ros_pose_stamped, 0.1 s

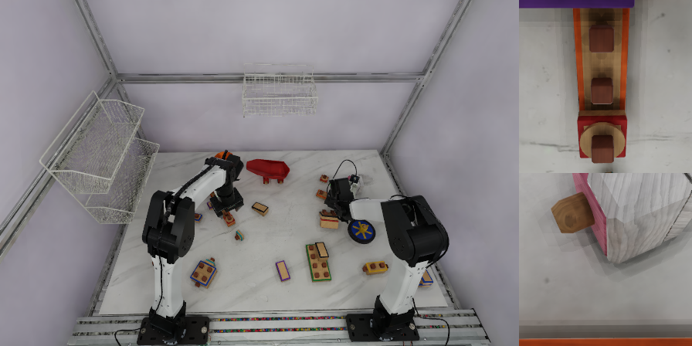R 438 -294 29, 61 -35 -71, -50 -87 0, 88. L 363 165 77, 0 0 -100, 50 -87 0, 55. Camera -127 62 878, 65 -1 -76, -2 -100 0
right_pose: {position: {x: 0.4384, y: -0.2939, z: 0.0291}, orientation: {x: 0.892, y: -0.240, z: 0.370, w: 0.098}}
right_gripper: {position: 0.0883}
left_pose: {position: {x: 0.3631, y: 0.1645, z: 0.0767}, orientation: {x: -0.967, y: -0.256, z: 0.000, w: 0.001}}
left_gripper: {position: 0.0552}

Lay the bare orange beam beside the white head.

right_pose: {position: {x: 0.4333, y: -0.2889, z: 0.0437}, orientation: {x: 0.892, y: -0.239, z: 0.370, w: 0.097}}
right_gripper: {position: 0.0886}
left_pose: {position: {x: 0.3630, y: 0.1646, z: 0.0767}, orientation: {x: -0.967, y: -0.256, z: 0.000, w: 0.001}}
left_gripper: {position: 0.0553}
